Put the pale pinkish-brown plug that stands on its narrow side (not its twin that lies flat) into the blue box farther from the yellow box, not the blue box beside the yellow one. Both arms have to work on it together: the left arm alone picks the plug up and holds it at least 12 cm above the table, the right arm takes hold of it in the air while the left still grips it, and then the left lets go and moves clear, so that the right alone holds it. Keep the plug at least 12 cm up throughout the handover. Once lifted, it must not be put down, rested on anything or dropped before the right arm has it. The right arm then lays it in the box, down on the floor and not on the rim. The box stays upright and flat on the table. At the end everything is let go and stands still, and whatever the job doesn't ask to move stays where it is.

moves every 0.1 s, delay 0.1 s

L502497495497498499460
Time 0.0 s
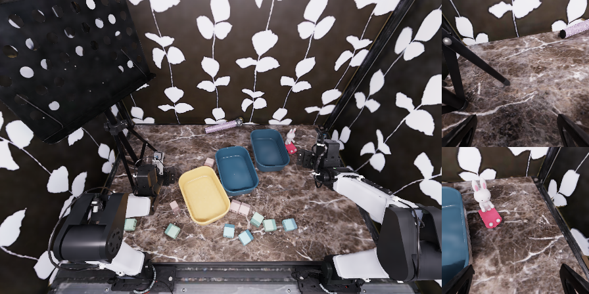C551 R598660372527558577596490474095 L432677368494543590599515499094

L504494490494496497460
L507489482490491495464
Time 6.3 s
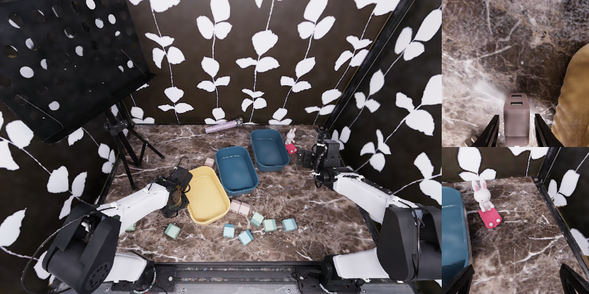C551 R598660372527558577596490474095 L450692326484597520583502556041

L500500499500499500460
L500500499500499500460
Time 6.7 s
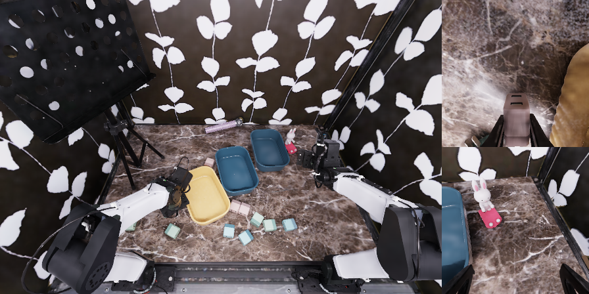C551 R598660372527558577596490474095 L450692325484597520583502556028

L500500500500500500473
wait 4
R494499499499498503460 L501489499501501497490
R488499498499496507460 L502478498502502495490
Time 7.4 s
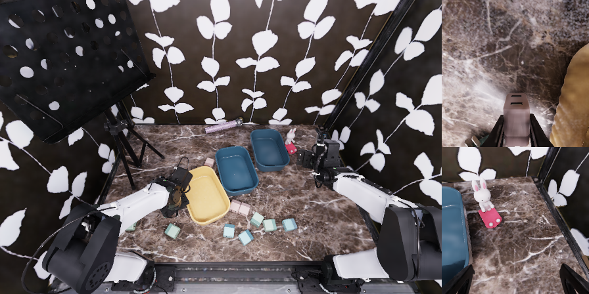C551 R598660372527558577596490474085 L450692325484597520583502556028

R480497496498494512479 L502465494504503490490
R474494495498492516500 L502455489506506486490
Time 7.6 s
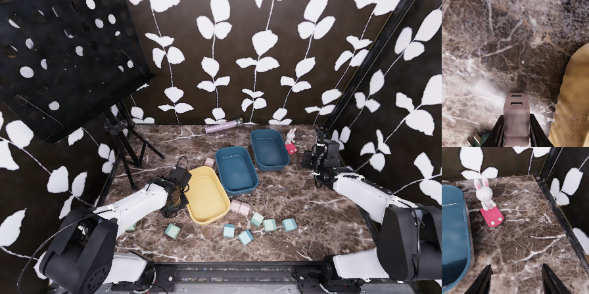C551 R597661372525560576597492475055 L450690325487597521583500556028

R476491496499493515500 L503460489505506487490
R472486497500492518500 L502465480505508485490
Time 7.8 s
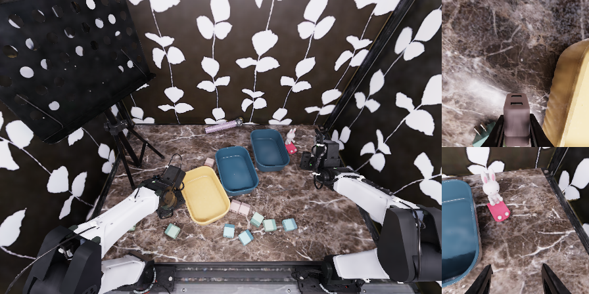C551 R594662371518563576598497479055 L450683324493597525583492555028

R468485497500491520500 L500471472504510484490
R471486497500491518500 L500476474503509486490
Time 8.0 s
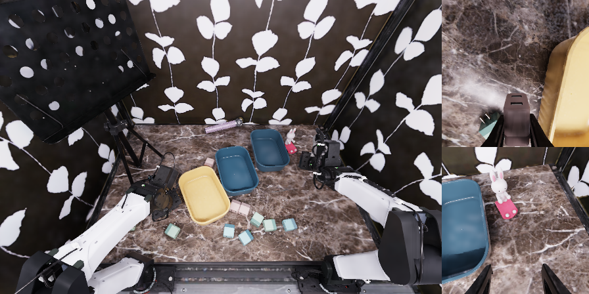C551 R591662370511564576598504482055 L449678321500596528583484553028

R468486496499490520500 L508475475504511484490
R464486495498489522500 L517473478504513482490
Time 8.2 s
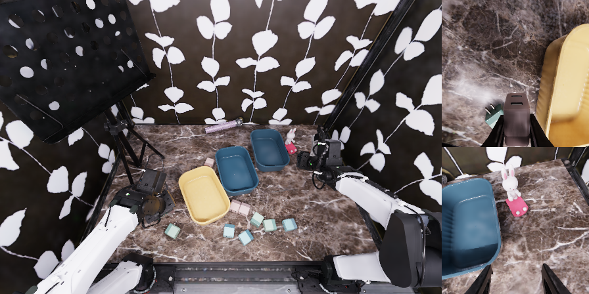C551 R587661370503566575598512485055 L448673318507594533583476551028

R459484494498488524500 L527473491505514479490
R457483493498487526500 L536471505508514477490
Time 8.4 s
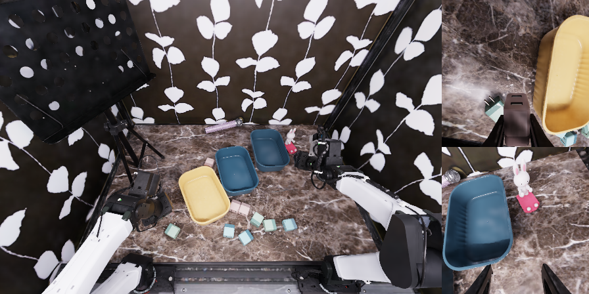C551 R582661369493567574597522490055 L449670315516593534583469547028

R455482492498486527500 L542474518509514476490
R454482492498486527500 L544473528512513474490
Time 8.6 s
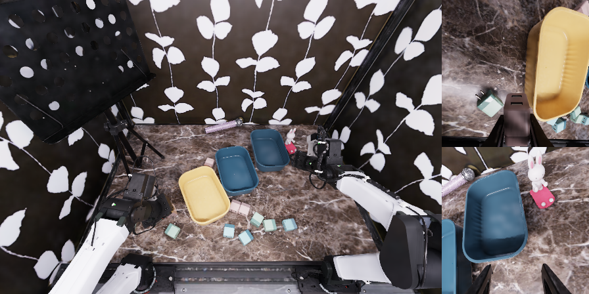C551 R577660368481566572594533494055 L453668314526590534582460542028

R454481492498486527500 L544471536515513473490
R453480492498485528500 L543469539517512473490
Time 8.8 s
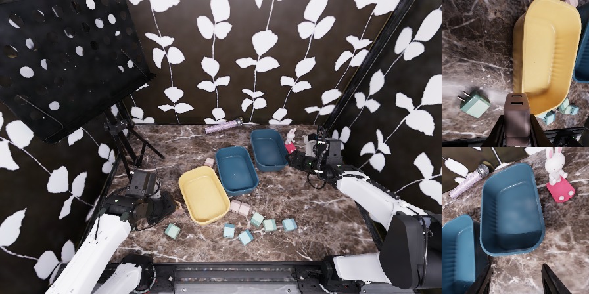C551 R571659367469565570590544499055 L459667317537587533579452539028

R454481492498485528500 L543470539518512473490
R454482493498485528500 L543470538518512472490
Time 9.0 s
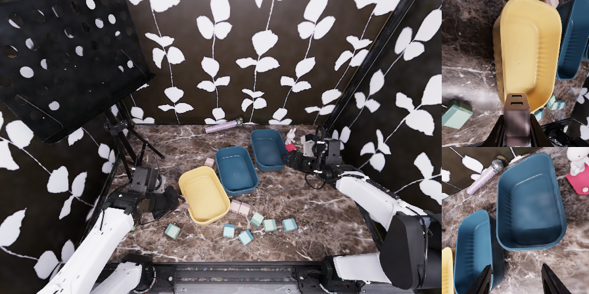C551 R565658366457561567584555503055 L464666322548581535574442533028

R454485493497485527500 L542472536517512472490
R454488491496485527500 L542470536517512472490
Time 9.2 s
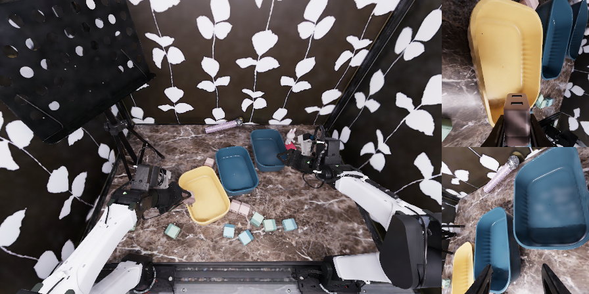C551 R559655365446555564576565508055 L469664326558573536568432527028

R455490490495485527500 L543467537518512472490
R457491489495485528500 L544465536519512471490
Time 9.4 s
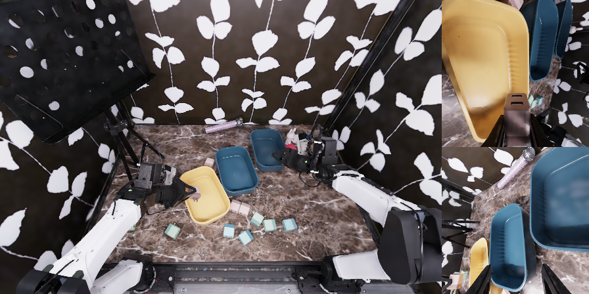C551 R553654364436549559567574512055 L474664331567565537561424523028

R457491489495485528500 L544463536519512471490
R458489489496485527500 L545462535519513471490
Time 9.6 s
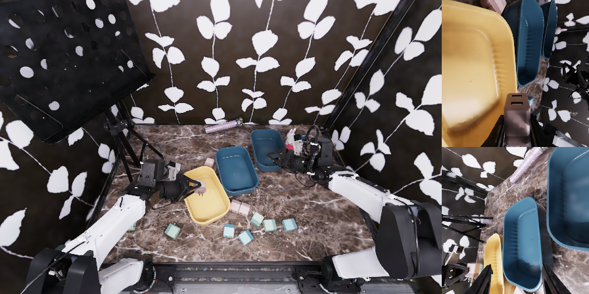C551 R547653363427542554556582513055 L479663336575555537553417518028

R459486489497485527500 L545459535520513471490
R460484490498485526500 L545457534521513471490
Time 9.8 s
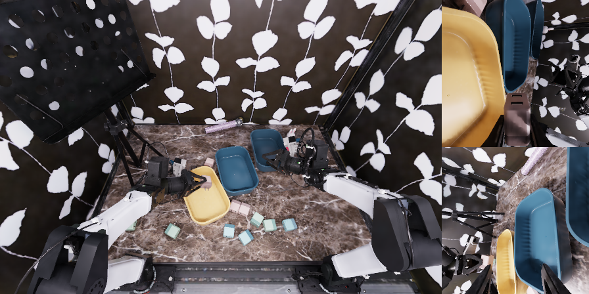C551 R541653362419533548545588514055 L485662342582545537543411513028

R471485492499488520500 L535458524519511477490
R474485492499489519500 L533456522519510479490
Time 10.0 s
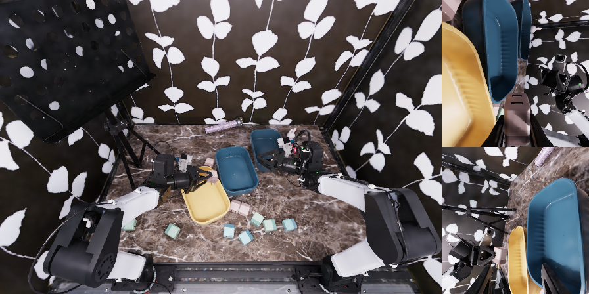C551 R535653361413525543533593514055 L490662347587534535533406509028

R477484492500490518500 L532454522519510480490
R477488492500490517500 L533456524519510481490
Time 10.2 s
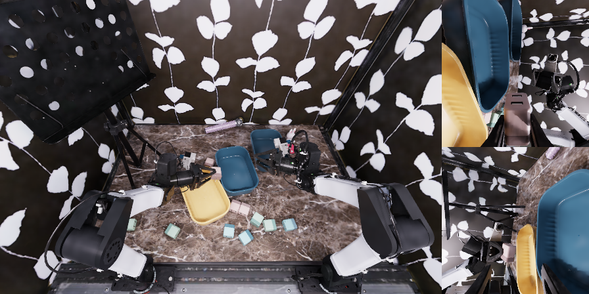C551 R532651361410517539525596515055 L494660350590526534526404505028

R482491492499492512500 L526460518517508484490
R486490493500493510500 L521460513516507487490
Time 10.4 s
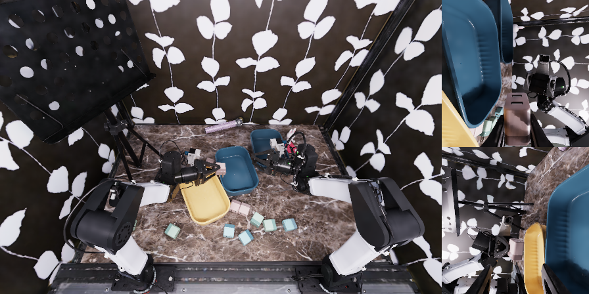C551 R528651360407511535517598515055 L498658354593519533519402502028

R489490494501494509500 L519461510515507488490
R489494494500495508500 L519466510514507490490
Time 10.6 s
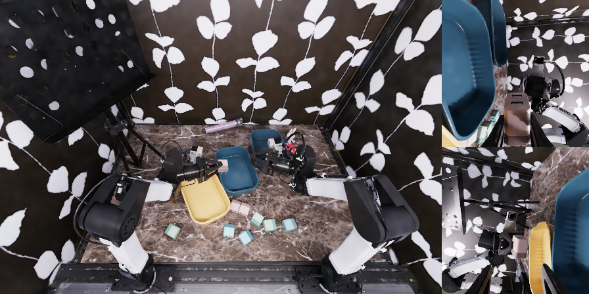C551 R527649360406506533512598516055 L500656356594513532514401498028

R490499494499495506500 L518472508512506491490
R492498494499496505500 L515475505511506492490
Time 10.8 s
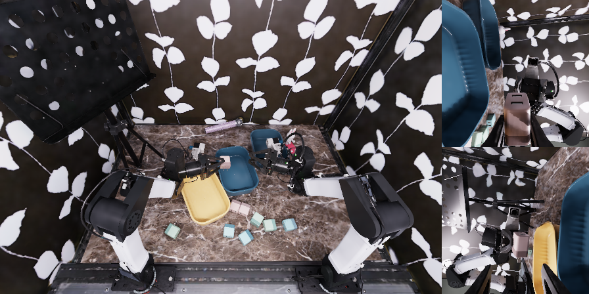C551 R525648359405503532508598516055 L502654358594509532511401496028

R493498495499496505500 L514475504511506493490
R493500496499496504500 L514475504511505493490
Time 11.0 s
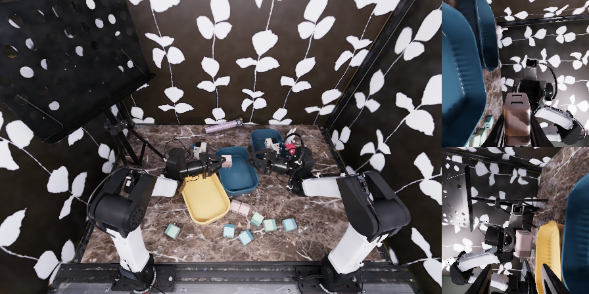C551 R524647359405500531505599516055 L504653359595507531509401495028

R493501496499496504500 L514476504511505494490
R494501496499496503500 L513478503510505494490
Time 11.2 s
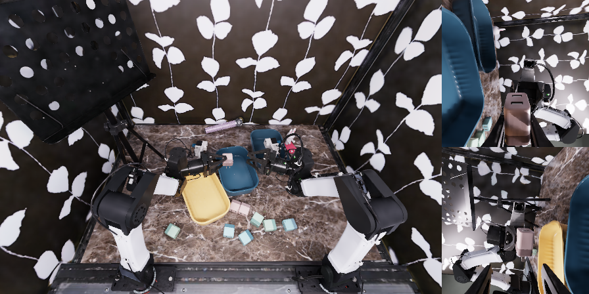C551 R523647359404498530503599516055 L505652360595504530507400493028

R495500496499497503500 L510480502509504495490
R496500497 L508481500509504496490
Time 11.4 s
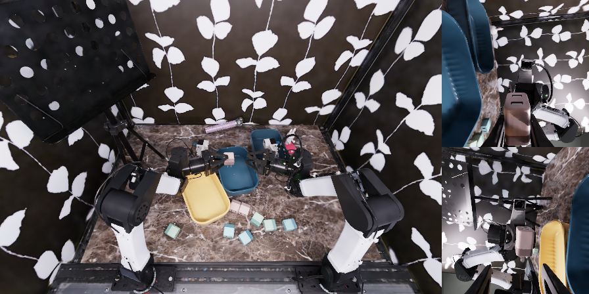C551 R523647359404497529501599515055 L506652361595503530505400493028

R497501497 L507481498509504496490
R497502498 L507481498509504497490
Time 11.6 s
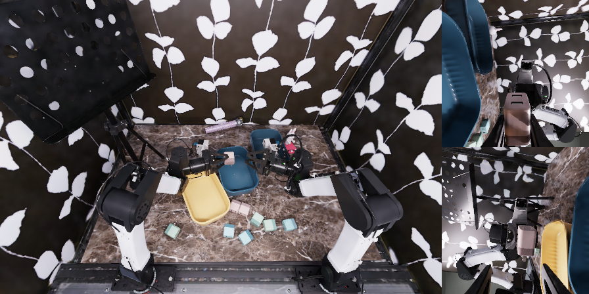C551 R523647358404496528500599515055 L506652361595502530505400493028

R498503498 L507482498509504497490
R498503498 L507483498509504497490
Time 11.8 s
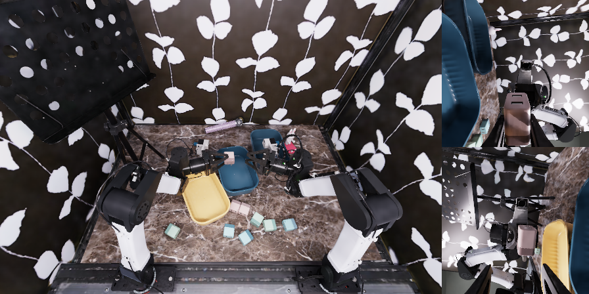C551 R522647358404495528500599515055 L506651361596502529504400492028

R499502499 L506485498508503498490
L503491499505502498490
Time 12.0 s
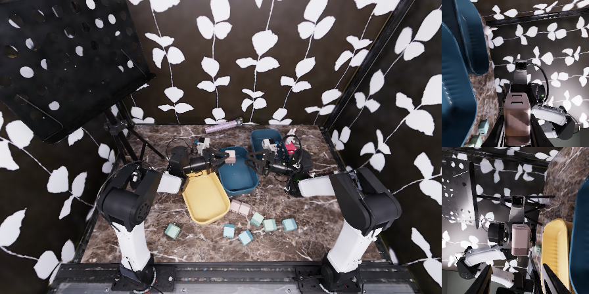C551 R522647358404496527500599515055 L507649361596499528503401488028

L501496499
hold
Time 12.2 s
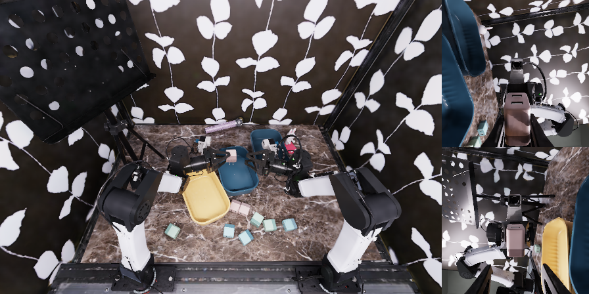C551 R522647358404496527500599514055 L508647361596497527501401485028

hold
hold
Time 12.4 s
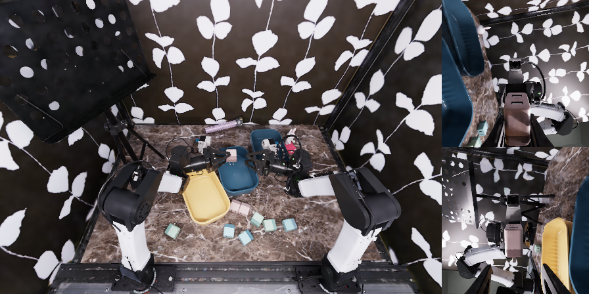C551 R522647358404496527500599514055 L508647361596497526501401484028

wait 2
R491499503
R482498505
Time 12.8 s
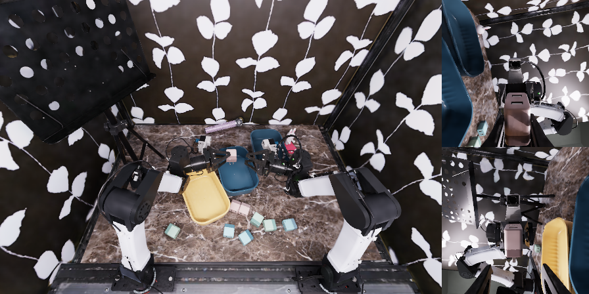C551 R522647358404496527500599514055 L508647361596497526501401484028

R483497505
R484495509501502499500
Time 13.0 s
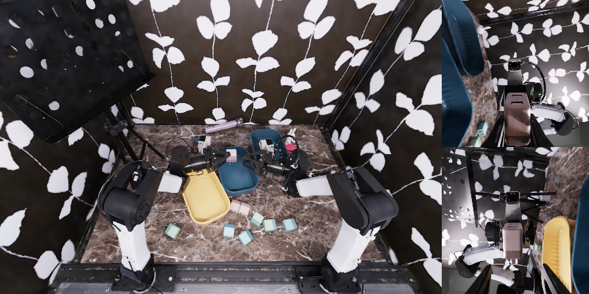C551 R518648357403496524499599514055 L508647361596497526501401484028

R488496511501504499500
R488496512501504499500
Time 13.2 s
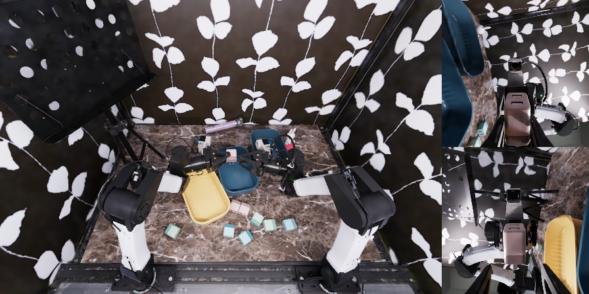C551 R516647357403496523499599514055 L508647361596497526501401484028

R488498511501503499500
R492499510501503499500
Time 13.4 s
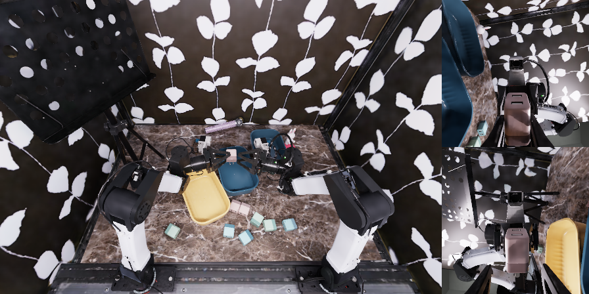C551 R514646358403496524499599514055 L508647361596497526501401484028

R494499510501503499500
R494498509502503499500
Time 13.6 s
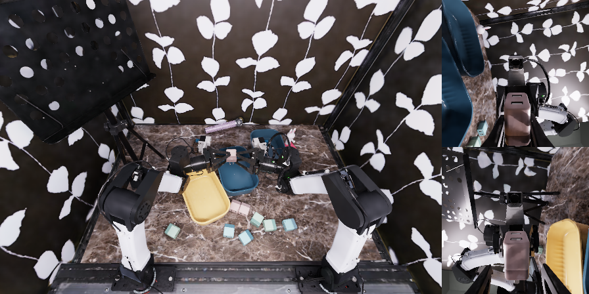C551 R512647359403496524499599514055 L508647361596497526501401484028

R492497509502503499500
R491497509502503499500
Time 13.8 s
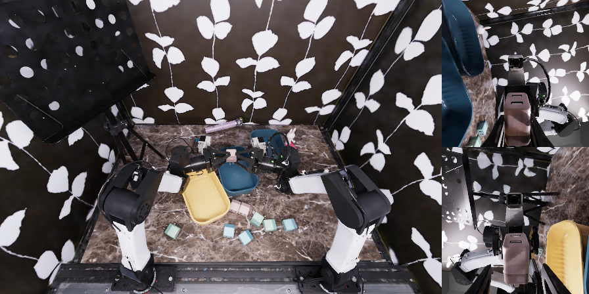C551 R511646359403496524500599514055 L508647361596497526501401484028

R494498508502503499500
R497499508502503499500
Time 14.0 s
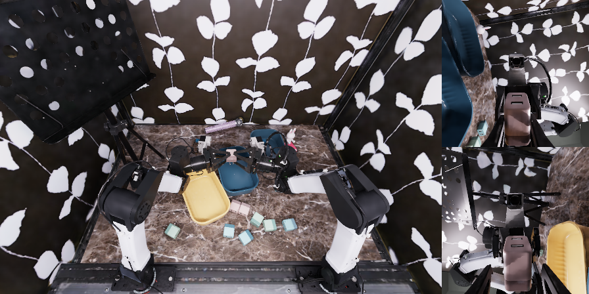C551 R510646359403496524500599514055 L508647361596497526501401484028

R500499507501503499500
R500498507502503500500
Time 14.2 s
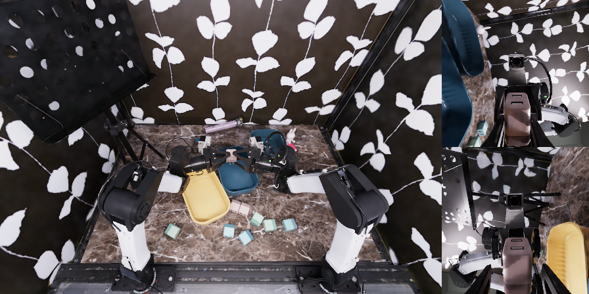C551 R509646359403497524500599514055 L508647361596497526501401484028

R500498506502503500500
R500497506502502500500
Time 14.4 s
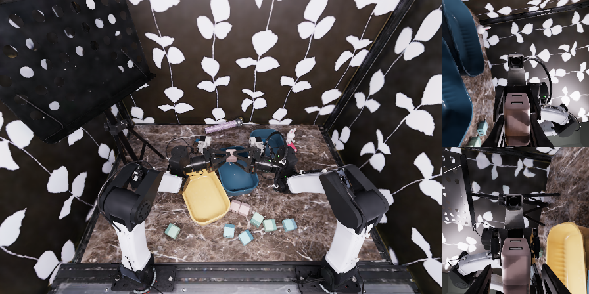C551 R509647360403497525500599514055 L508647361596497526501401484028

R500497505
R500497503
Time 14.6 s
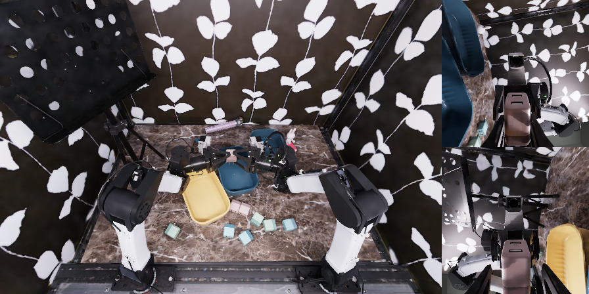C551 R509646360403496526500599515055 L508647361596497526501401484028

hold
hold
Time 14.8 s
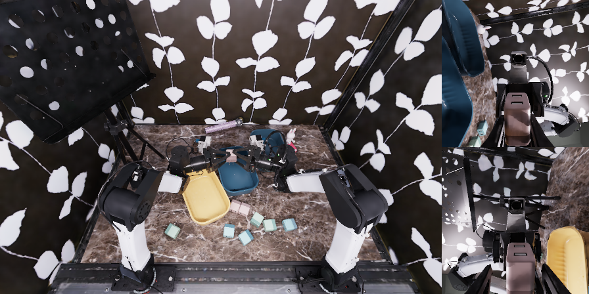C551 R509645361404496526500599516055 L508647361596497526501401485028

hold
hold
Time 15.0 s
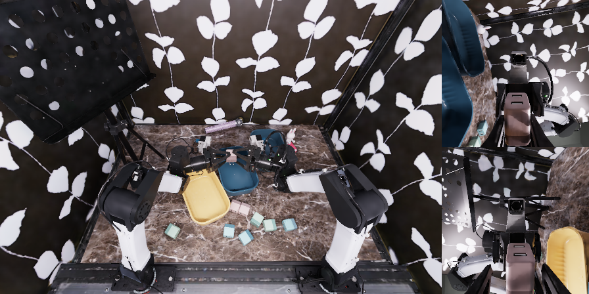C551 R509646361404496526500599516055 L508647361596497526501401485028

R500501500499500500460
R500501500500500500460
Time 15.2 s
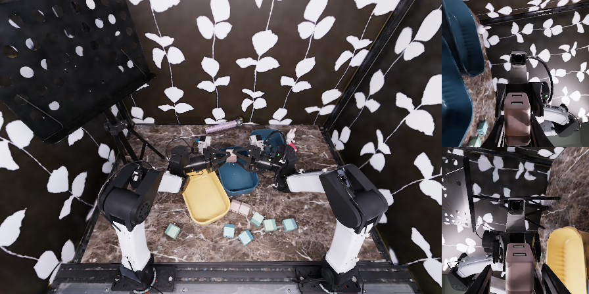C551 R509646361404496526500599516045 L508647361596497526501401485028

R500501500500500500465
R500499499501500500473
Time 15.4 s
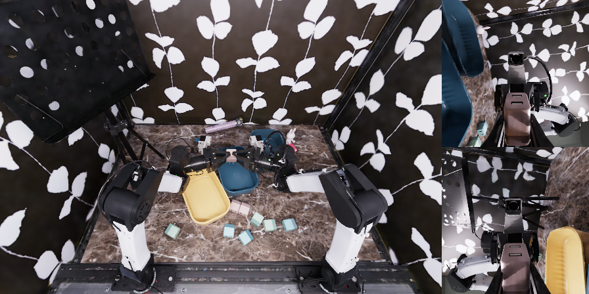C551 R509646361404497527501599515028 L508647361596496526501401484028

R500499499501500500473
R500499499501500500473
